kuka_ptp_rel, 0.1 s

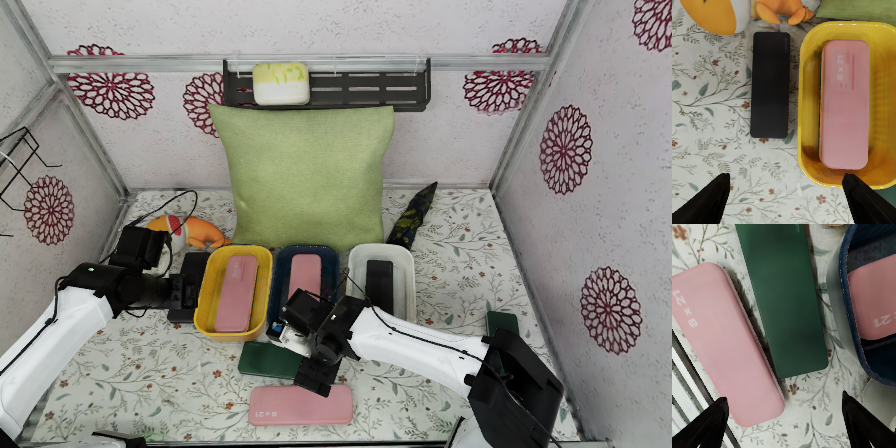R joints 55 89 63 -50 -3 -14, 176 -37 99, 11 20 -97, 93 -36 3, 86. L joints -10 73 61 -50 -6 -11, 302 262 164, 44 1 -90, 1 -100 0, 86. Camera -108 -69 878, 64 -1 -77, -2 -100 0

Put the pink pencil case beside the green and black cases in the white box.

R: PTP_REL {A1 1.26, A2 0.75, A3 0.14, A4 0.42, A5 -0.06, A6 -0.93}
R: GRIP(85.9)
L: PTP_REL {A1 2.13, A2 -0.96, A3 -0.40, A4 -0.39, A5 0.82, A6 1.93}
L: GRIP(86.2)
